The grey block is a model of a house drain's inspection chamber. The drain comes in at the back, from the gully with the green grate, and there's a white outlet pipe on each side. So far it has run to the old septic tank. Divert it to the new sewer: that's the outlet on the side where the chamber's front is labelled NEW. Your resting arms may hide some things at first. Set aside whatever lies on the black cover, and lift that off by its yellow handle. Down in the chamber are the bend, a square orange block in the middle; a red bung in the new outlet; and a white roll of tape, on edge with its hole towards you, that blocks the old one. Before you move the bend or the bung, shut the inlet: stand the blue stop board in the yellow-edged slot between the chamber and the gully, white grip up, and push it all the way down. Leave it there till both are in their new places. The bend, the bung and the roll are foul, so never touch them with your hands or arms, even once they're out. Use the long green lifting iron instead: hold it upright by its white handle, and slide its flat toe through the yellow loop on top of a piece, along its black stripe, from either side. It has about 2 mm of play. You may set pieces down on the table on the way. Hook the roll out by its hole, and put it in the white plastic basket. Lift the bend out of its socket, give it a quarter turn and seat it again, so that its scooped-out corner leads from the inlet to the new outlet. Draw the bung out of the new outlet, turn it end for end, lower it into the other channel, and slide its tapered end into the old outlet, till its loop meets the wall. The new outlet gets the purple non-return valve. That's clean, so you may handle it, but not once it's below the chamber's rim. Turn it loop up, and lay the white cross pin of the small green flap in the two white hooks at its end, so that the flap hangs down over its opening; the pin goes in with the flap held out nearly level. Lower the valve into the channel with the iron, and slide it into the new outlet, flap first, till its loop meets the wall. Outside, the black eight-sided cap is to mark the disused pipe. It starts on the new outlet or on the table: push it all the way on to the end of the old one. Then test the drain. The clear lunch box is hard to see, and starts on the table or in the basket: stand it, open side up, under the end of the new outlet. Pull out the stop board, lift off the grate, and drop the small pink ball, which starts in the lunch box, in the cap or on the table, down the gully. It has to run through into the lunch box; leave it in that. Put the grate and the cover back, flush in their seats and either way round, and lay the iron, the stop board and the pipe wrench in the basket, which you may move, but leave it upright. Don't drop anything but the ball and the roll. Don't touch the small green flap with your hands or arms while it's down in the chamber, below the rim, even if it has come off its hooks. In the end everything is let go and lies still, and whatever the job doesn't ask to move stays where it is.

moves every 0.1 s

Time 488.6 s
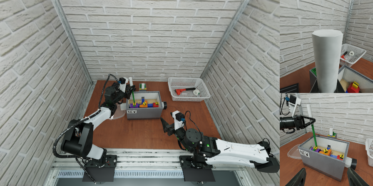C550 R542645330454509588589501546070 L493642386569498572572494431020

L487503503500497500490
L486502503500497500490
L486502501500497500490
L487502500500497500490
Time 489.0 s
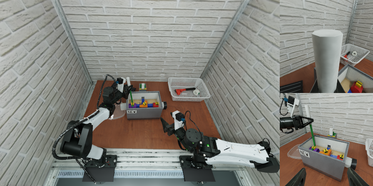C550 R542645330454509588589501546070 L489643387566499575574494434020

L488501500501497500490
L489502500
L489501501501497500490
L490501501
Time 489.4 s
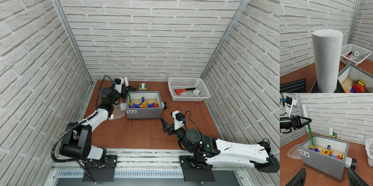C550 R542645330454509588589501546070 L485643387564498577576494436020

L490501500501498501490
L491501501
L492501500501498501490
L495501500
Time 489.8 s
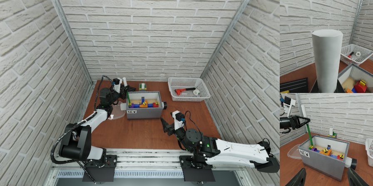C550 R542645330454509588589501546070 L483643386563498578577493437020

L497501500
L497502501
L497502502
L497502502
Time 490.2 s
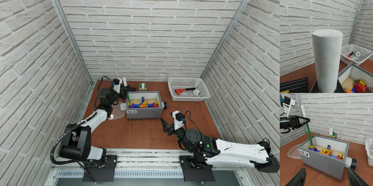C550 R542645330454509588589501546070 L483643386563498578577493437020

L497502502
L497502502
L497502502
L497502501
L498502502
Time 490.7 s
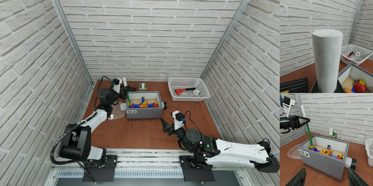C550 R542645330454509588589501546070 L483643386563498577577494437020

L498502502
L498502502
L498502502
L498502502
L498502502
L498501502
L498502502
L498501502
L498501502
L498501502
L498501502
L498501502
L498501502
L498501502
L498501501
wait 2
L500499508
L501497516
L501496520
